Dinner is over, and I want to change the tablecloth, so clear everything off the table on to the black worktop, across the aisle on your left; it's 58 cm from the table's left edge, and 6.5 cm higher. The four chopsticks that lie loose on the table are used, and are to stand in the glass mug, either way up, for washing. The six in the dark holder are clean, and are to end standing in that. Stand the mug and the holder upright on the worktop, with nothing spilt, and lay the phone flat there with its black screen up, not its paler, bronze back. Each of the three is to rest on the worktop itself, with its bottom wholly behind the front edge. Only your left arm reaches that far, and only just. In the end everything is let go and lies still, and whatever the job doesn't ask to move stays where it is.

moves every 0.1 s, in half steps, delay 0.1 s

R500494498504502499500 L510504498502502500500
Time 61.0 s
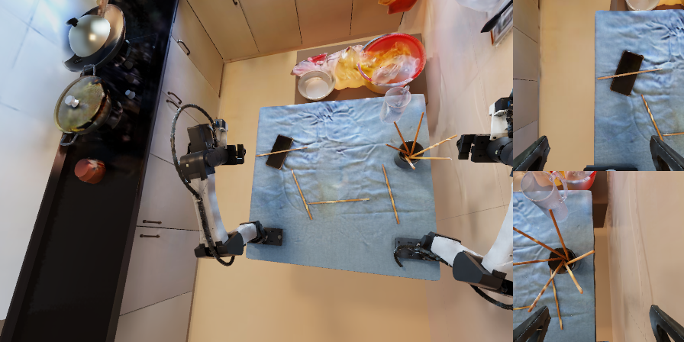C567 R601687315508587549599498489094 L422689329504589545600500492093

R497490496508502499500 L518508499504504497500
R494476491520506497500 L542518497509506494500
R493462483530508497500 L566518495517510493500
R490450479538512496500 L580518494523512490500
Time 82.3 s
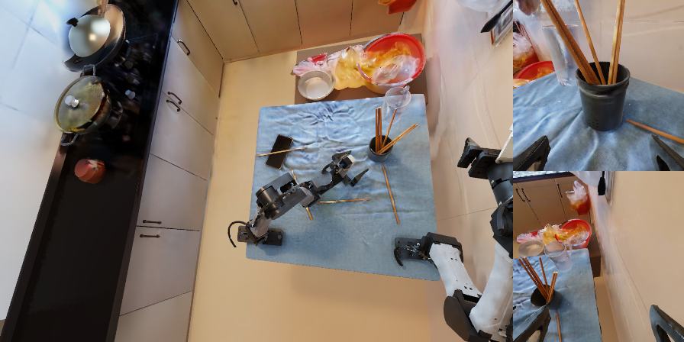C567 R597668308522551583597500474093 L533745328583514554555500416093

L500512498
L500512498
L500512498
L500510498
L500508498
L500506498
L500504500
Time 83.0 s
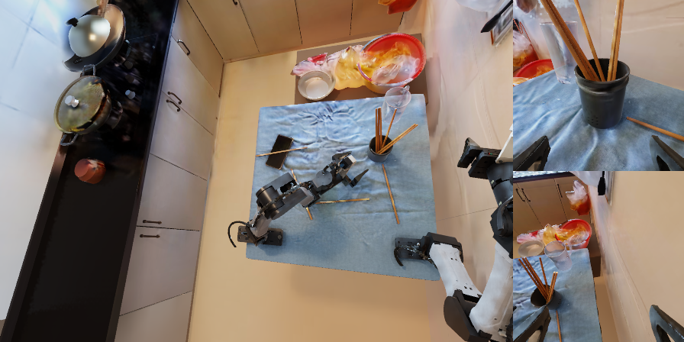C567 R597668308522551583597500474093 L533746328583516554555500416093

L500504500
hold
L505506503
L509508507
L525512514
L541510524
L554506531
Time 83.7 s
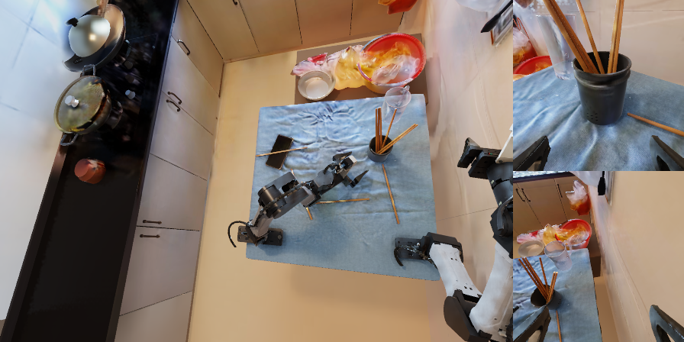C567 R597668308522551583597500474093 L535749329582517554555500416093

L557508535
L557508535
L555506537
L553502536
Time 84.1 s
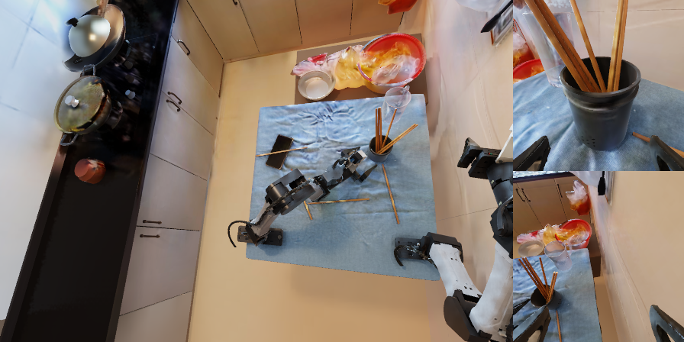C567 R597668308522551583597500474093 L544750334583516554554500416093

L553500536
L550500534
L548504534
L541506527
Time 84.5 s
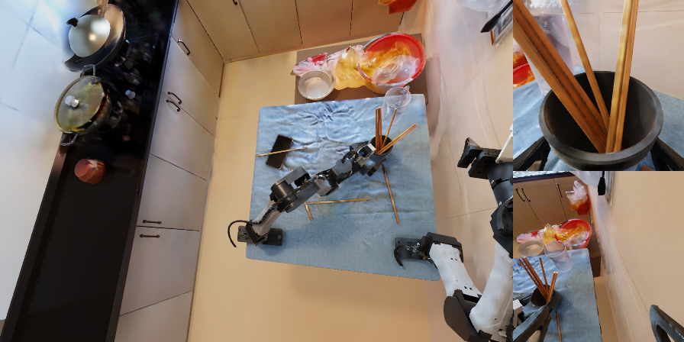C567 R597668308522551583597500474093 L552750339583515554554500416093

L534506523
L521504515
L514502512
L508500509
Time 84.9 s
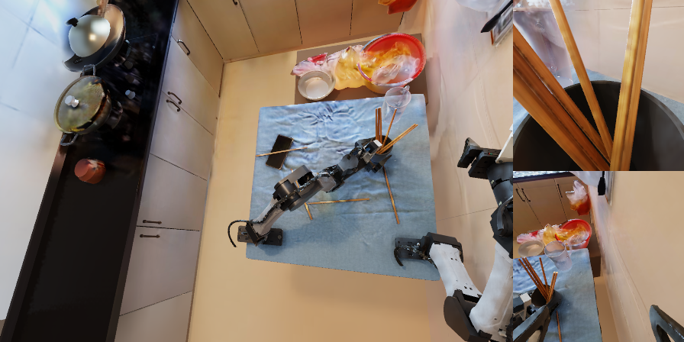C567 R597668308522551583597500474093 L556751342583517553554500416093

L507498507
L505494507
L505492507
L505492507502498498460
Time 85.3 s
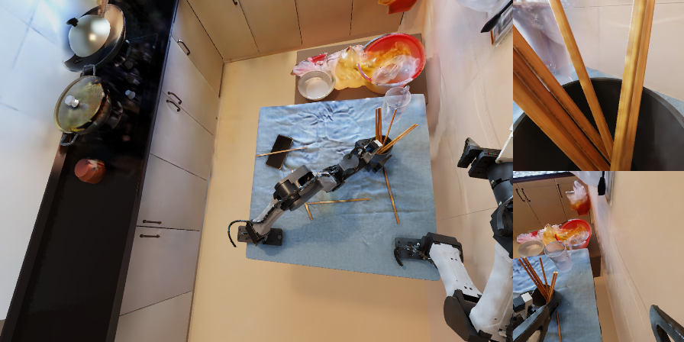C567 R597668308522551583597500474093 L556752342583518553554500416093

L505490507502498498460
L505490507502498498460
L505490507502498498460
L505490507502498498460
